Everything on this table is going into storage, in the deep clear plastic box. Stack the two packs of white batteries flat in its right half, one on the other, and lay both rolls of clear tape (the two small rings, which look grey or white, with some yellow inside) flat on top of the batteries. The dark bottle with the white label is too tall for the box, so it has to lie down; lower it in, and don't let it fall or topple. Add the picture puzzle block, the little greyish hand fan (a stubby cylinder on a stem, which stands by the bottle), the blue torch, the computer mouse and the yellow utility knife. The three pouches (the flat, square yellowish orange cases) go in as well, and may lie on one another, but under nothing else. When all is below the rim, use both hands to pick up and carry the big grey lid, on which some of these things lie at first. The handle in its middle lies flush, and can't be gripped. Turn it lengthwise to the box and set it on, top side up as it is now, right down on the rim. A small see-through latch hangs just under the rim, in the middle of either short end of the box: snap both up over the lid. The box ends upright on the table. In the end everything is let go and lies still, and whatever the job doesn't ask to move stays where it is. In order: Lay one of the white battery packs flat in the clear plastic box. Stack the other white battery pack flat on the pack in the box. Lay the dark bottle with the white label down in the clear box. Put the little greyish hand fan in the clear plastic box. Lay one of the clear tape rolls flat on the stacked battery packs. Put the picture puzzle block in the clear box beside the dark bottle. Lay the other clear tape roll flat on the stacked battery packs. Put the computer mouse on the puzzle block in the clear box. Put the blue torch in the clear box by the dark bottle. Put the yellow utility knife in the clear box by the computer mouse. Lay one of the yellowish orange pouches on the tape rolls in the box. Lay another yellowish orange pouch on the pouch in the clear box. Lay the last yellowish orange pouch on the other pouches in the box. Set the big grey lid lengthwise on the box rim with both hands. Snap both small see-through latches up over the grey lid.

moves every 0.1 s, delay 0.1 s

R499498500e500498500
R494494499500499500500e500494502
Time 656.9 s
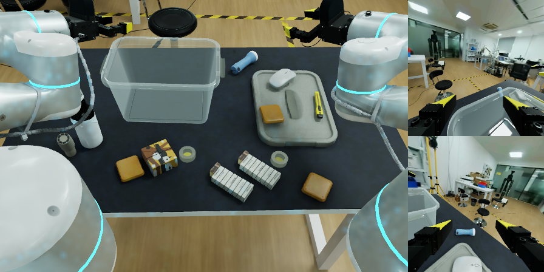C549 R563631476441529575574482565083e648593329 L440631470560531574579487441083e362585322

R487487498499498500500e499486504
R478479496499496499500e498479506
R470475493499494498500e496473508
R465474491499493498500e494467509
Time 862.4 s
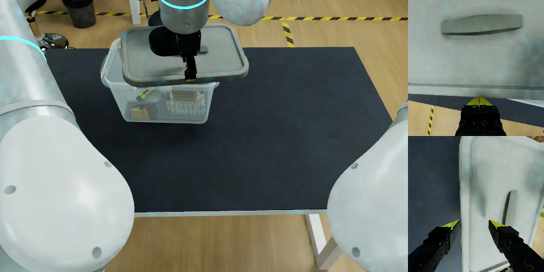C549 R487641427496596529484471594054e598534363 L477641483500600503401501485000e414557373

R484493511502504500500 L492502500499504500500
R484493512502505501500 L492502500499504500500
R484493512501505501500 L492502499499504500500
R485493511501504501500 L492502499499504500500
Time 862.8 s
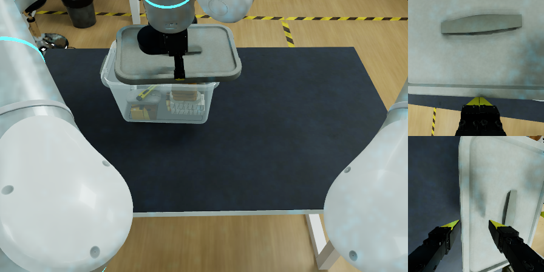C549 R482641427498596529489471595054e593534366 L475641484501600502400501490000e413557373

R486493512502505501500 L493501499499503501500
R488494512502505500500 L493501499499503501500
R488494512502504500500 L494502499499503500500
R489494511502503501500 L494502499499503500500
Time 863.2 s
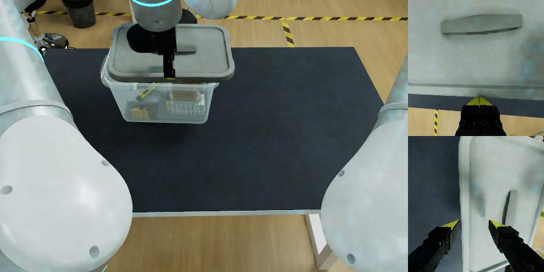C549 R476640428500596529495471596054e587535369 L473641485501600502400501496000e412558372

R491494511502503501500 L493503498
R494496511502503500500 L494503498499502501500
R494496511502503500500e495508506 L494503498
R495496511502503500500e497509507 L495503498499502500500
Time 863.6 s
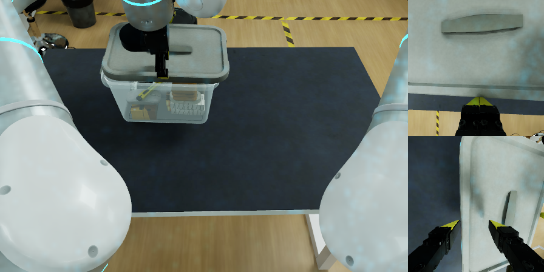C549 R472641428501596529498471596054e583536371 L471642485501600502400501499000e412558372

R493496511502502501500 L495504498
R494496511502502501500 L495504498499501500500
R497495511502502501500 L496503498499502501500
R498496511 L497504497
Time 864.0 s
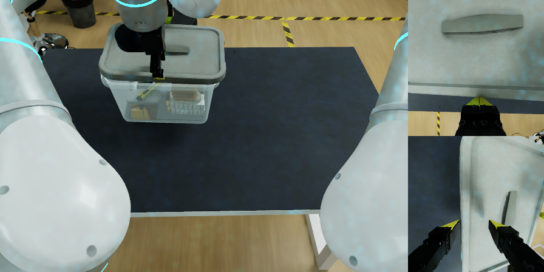C549 R470641429501596529500471596054e582539373 L470642485501600502400501502000e412558372

R499498510501502500500 L497505497
R500499510 L497506497
R500499510 L498506497
R500499510502502500500e500506503 L498506497499501500500
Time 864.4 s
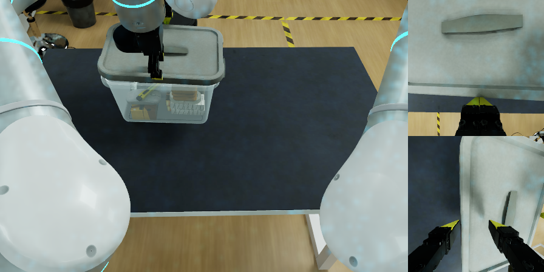C549 R469642429502596529500471596054e581540374 L470643486501600502400501502000e412558372

R500499510502503500500e500507504 L498506497
R499498510 L498507497
R500499510 L498506497499501501500
R500499510 L498506497
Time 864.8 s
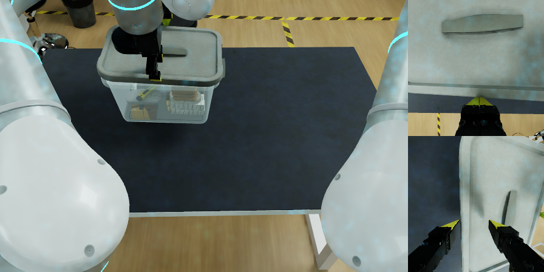C549 R468643429502596529502471596054e580542376 L469644486501600502400501503000e411559372

R500499510 L498506497499502500500
R501499510 L498506497
R501498510 L498505497
R502497510 L499503497
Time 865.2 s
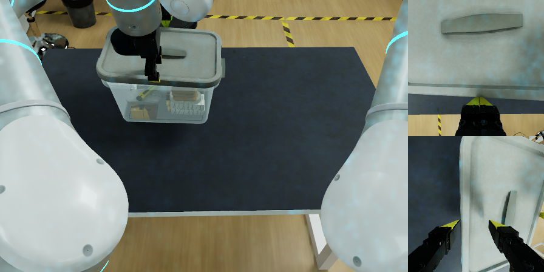C549 R467644429502596529502471596054e579543376 L469645486501600502400501505000e411560372

R502497510 L499502497
R502496510 L500502497
R502496510 L500502497
R503496510 L500502497
R503496510 L499502497
R502496510 L499502497
R502496510 L499502497
R503496510 L499502497
R503496510 L499502497
R502496510 L499502497
R502496510 L499502497
R502498511501502498500 L500505498498500498500
R502499513500502496500 L500508500498500496500
R500498513500502496500 L498510500497500497500
R499498512 L497511498
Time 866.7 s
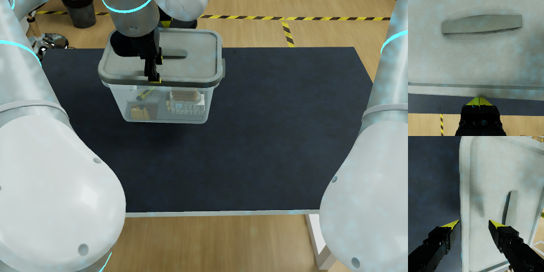C549 R468645430506596528501472596054e577543377 L470646487505600502400505505000e411561373

R500500511e500508504 L499510497
R502501510e502508504 L500510497
R503501510 L500508497499501500500
R504502510 L499507497
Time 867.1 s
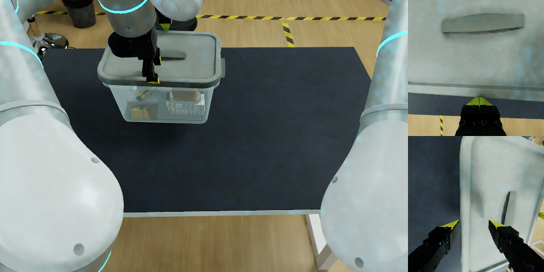C549 R466646430507596527501472596054e576545378 L469649487506600500400506504000e411563373

R503501510 L499507496
R503501509 L499507496
R503501509 L499507496
R503501509 L500507496
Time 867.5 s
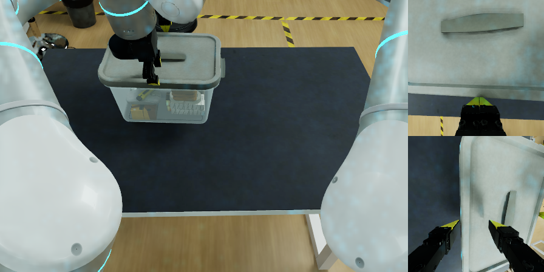C549 R466648430507596527501473596054e575546379 L469651487506600500400506505000e411564374

R503500509 L500506496
R504500510 L500506496
R504501510 L500506497
R504502510 L499507496
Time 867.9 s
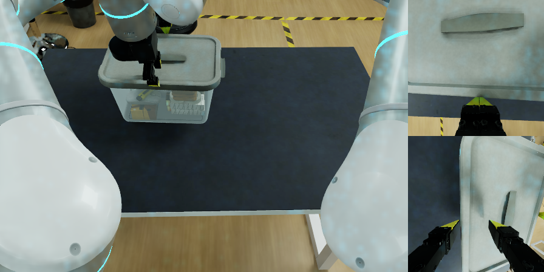C549 R466649430507596527501473596054e575546379 L469652487506600500400506505000e411564374

R503501510 L499506496
R503501509 L499506496
R504501510 L500507497
R504501510 L500507496
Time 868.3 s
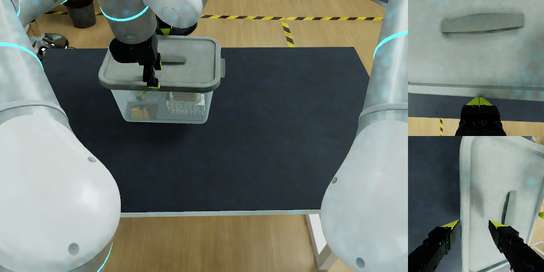C549 R466651430507596527501473596054e575547379 L469653487506600500400506505000e411565374

R504500510 L500505496
R503498510 L499503496
R503498509 L499503496
R504498509 L499503496
R504498509 L499503496
R504498509 L499503496
R504498509 L499503496
R504498509 L499503496
R504498509 L499503496
R504498509 L499503496
R504498509 L499503496
R504498509 L499503496
R504498509 L499503496
R503498505501501499514 L499503498499500500490
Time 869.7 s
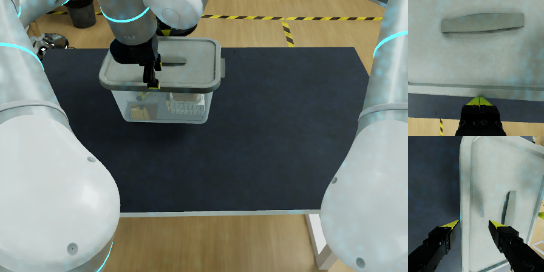C549 R466651430507596527501473596054e575547379 L469654487506600500400506505000e411565374

R503498501 L500503500
R502498500501501500496 L499503501
R501498500501500500515 L499501503
R501498501501500500520 L498501503
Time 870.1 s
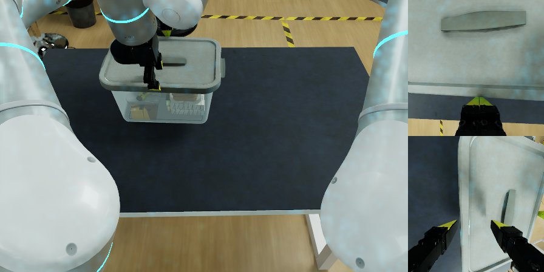C549 R467651430508596528502472596066e575547379 L470655487506600500400506505000e412565374

R501493501500500500514 L497495502
R501487501 L497489500
R500482502 L498485501
R499481503 L497483502
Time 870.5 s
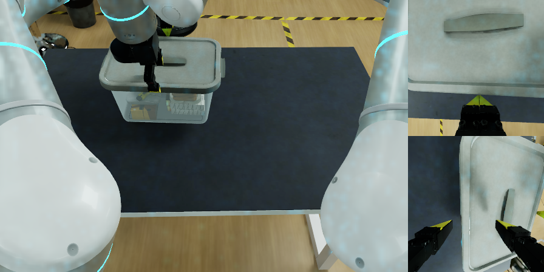C549 R467649430508596527502472596082e576546379 L470653488506600499400506505000e413565375

R500482503501500501460 L497484501
R500482502501500501460 L496484501
R500488502501500500460 L496489501
R499493502501500500460 L496495501
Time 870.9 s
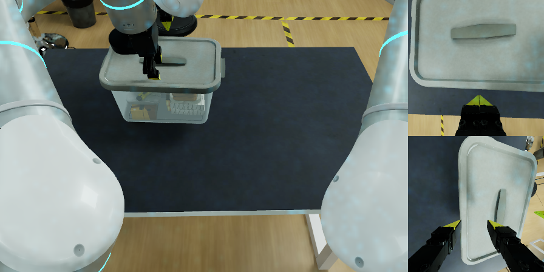C549 R467644430508596528502472596048e577545378 L470648488506600499400506505000e413563374

R501497502500500500464 L496499500
R502499502500500500481 L496500500
R502499502 L496500500
R502499502 L496500500
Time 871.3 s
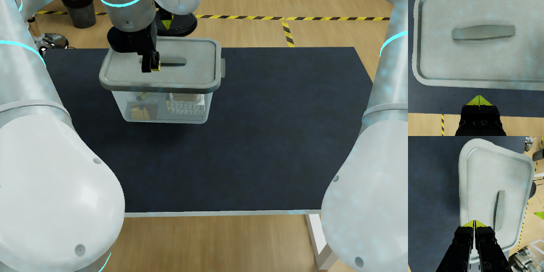C549 R467643430507596528502472596000e577545378 L470647488507600499400507505000e413563374

R501499502 L497499500
L498500500
hold
hold
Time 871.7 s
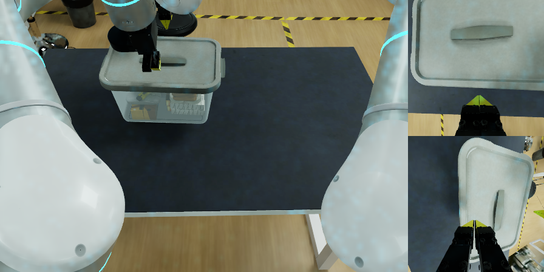C549 R467642430508596528502472596000e577544378 L469647488506600499400506505000e412562373

hold
L493499497499497499500e495499497
L474497489496488495500e481496489
L447495477492476491500e463492476
L418495467488465489500e447489462
L403496456485459486500e438489449
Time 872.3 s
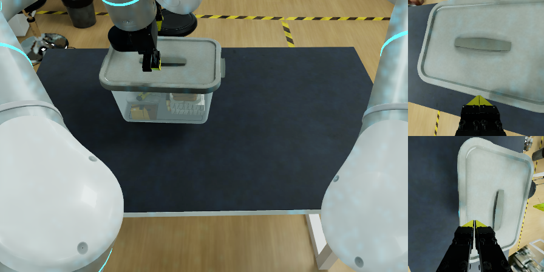C549 R467642430508596528502472596000e577544378 L464645483514599495402514488000e407561370

L398498448483456485500e435491440
L400500443482456485500e439493435
L414501445483460485500e449496438
L432503453485469487500e462498447
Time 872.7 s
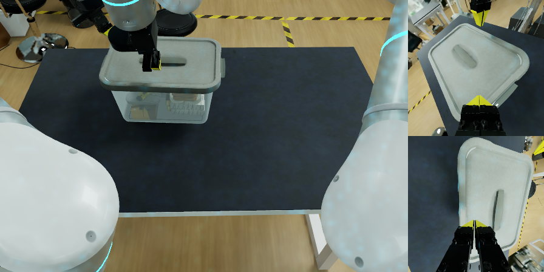C549 R467642430508596528502472596000e577544378 L428643463545589490438523425000e383558349

L456503467490481492500e477500465
L480503484496492497500e490500483
L497501495
L502501499
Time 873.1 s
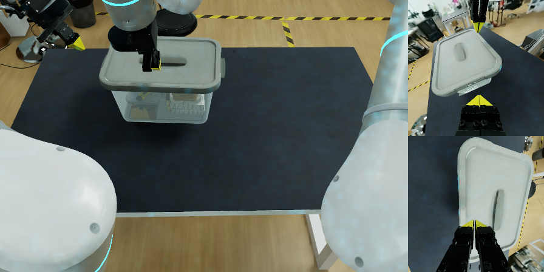C549 R467642430508596528502472596000e577544378 L413643452555583492459519411000e374558336

hold
hold
L505512502496493497500e499508503
L513537507488479490500e497525508
L518560508480470486500e496539513
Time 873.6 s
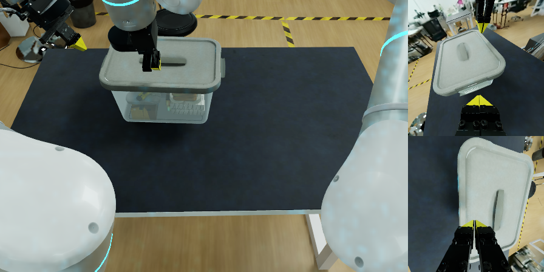C549 R467642430508596528502472596000e577544378 L414645454560580494469517406000e373560337

L514559502481476489500e498534512
L508533499491491496500e501516507
L502510500
L499500502
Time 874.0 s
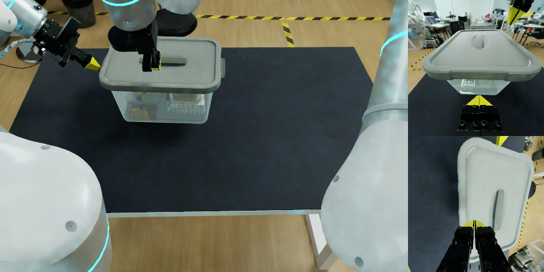C549 R467642430508596528502472596000e577544378 L419662455571571497496500400000e372570340

hold
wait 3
R503499501e503499499
R510494506499498502500e513497495
R520489511498495505500e529495489
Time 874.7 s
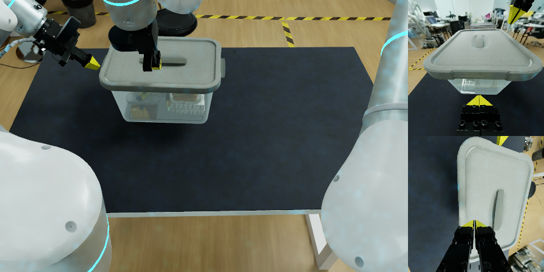C549 R468642431507596528501472596000e579544377 L419662456570571497496500400000e373570340

R535486517498495507500e544495483
R549489519497495509500e556499477
R559494519496494511500e565505471
R569501518496495513500e571513466
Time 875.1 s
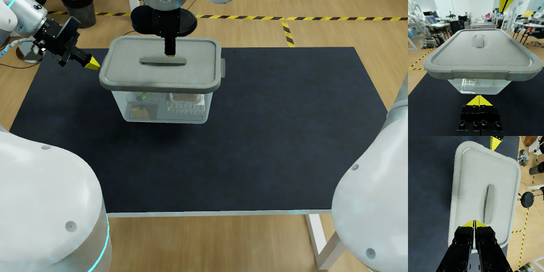C549 R478635437491596525493475596000e596545370 L419662456570571497496500400000e373570340

R574511513496497515500e573522461
R574521507495498516500e571531458
R571531500495499517500e565538456
R563537494496500517500e557542456
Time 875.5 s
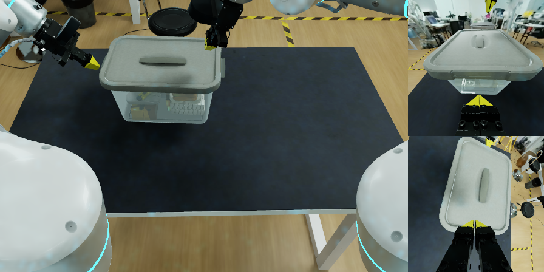C549 R499635443469593520489476596000e620552358 L419662455570571497496500400000e373570340

R554542487497501515500e547543459
R541540484497502513500e536539464
R529533484497502510500e525531472
R517522488497501506500e514519483
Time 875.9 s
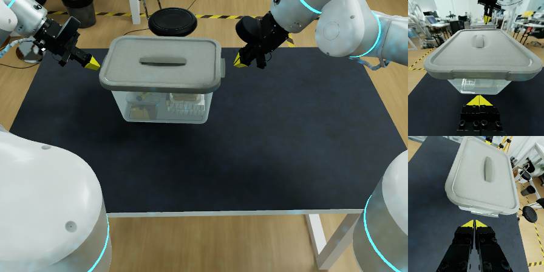C549 R521649441447583518494475597000e640569342 L419662455570571497496500400000e373570340

R506510493498500502500e506508493
R500502497
R498499498
R498499498
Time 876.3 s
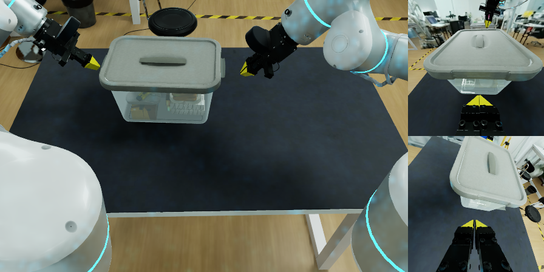C549 R524653439445582517495477597000e643574339 L419662455570571497496500400000e373570340

R498499498
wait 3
R492508514501501507500e498518508
R480526541502503518500e491549523
R482540546501504518500e485555529
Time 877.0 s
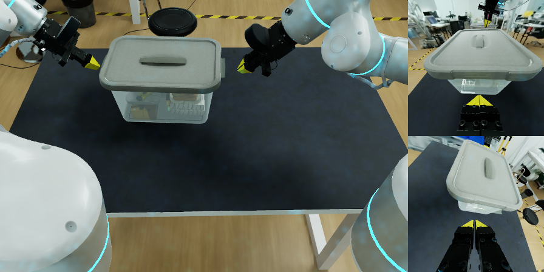C549 R520653444438576519498473596000e642578340 L419662456570571497496500400000e373570340

R492536522498503507500e489529518
R498516504
R500503502
R501501502
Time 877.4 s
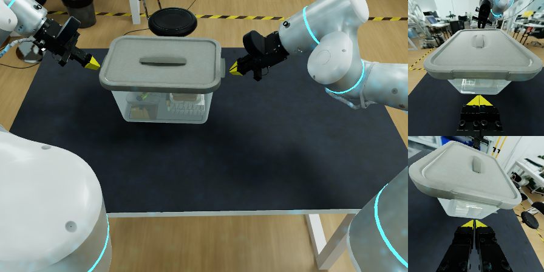C549 R517662452430569521504474597000e639590346 L419662456570571497496500400000e373570340

hold
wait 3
R495498501 L505497500
R490496501 L508495500
R490495500 L509495499
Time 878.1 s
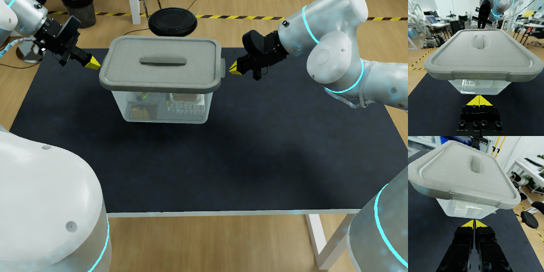C549 R517662453430569521504474597000e639589347 L419662456570571497496500400000e373570340

R495493500 L505495499
R498490500 L501493499
R500490500 L498492499
R501491499 L498492499
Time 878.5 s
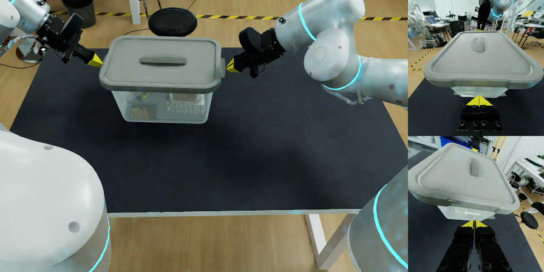C549 R514660453431569521504474597000e638588348 L421659456570571497496500400000e373568340

R502491500 L499492500
R502490500 L500491500
R500489500 L501490501
R499488499 L502490501
